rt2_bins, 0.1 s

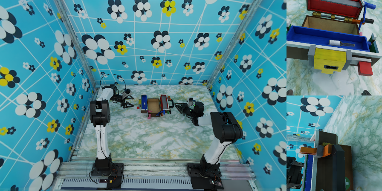R 437 -189 101, 69 68 -24, 2 -35 -94, 28. L 454 170 120, 1 -90 -44, -99 -7 12, 77. Camera -118 69 883, 64 1 -77, 1 -100 -1

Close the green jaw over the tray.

0 128 128 128 128 128 128 176 127 126 123 128 129 127 38
